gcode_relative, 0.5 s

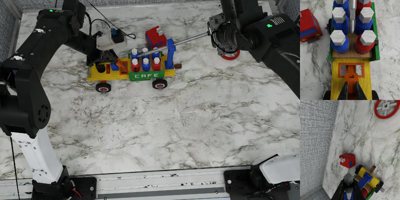R 399 -174 253, 66 7 -75, -70 -31 -64, 14. L 403 134 129, 1 -63 -77, -100 -3 1, 11. Camera -24 27 790, 38 -1 -93, -5 -100 -1

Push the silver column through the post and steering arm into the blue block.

T1 G91 G1 X-0.5 Y22.8 Z-10.5 A0.3 B-0.1 C0.0 S0.0
T2 G91 G1 X0.0 Y0.0 Z0.0 A0.0 B0.0 C0.0 S0.0
